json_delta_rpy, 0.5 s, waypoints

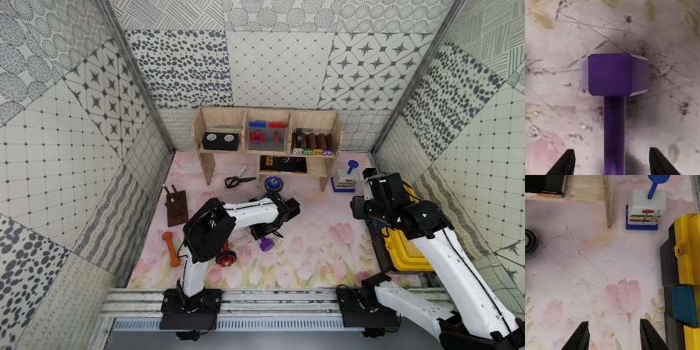R 238 -255 275, 61 0 -79, 1 -100 1, 42. L 250 72 54, 23 28 -93, 51 -85 -13, 61. Camera -122 72 881, 62 -1 -78, 0 -100 1

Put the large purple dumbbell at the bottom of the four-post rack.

{"right": {"position": {"x": 0.0, "y": -0.1, "z": 0.0}, "grip": 0.47}, "left": {"position": {"x": 5.2, "y": 4.4, "z": -23.1}, "rotation": {"roll": 0.6, "pitch": -0.2, "yaw": 0.2}, "grip": 0.68}}
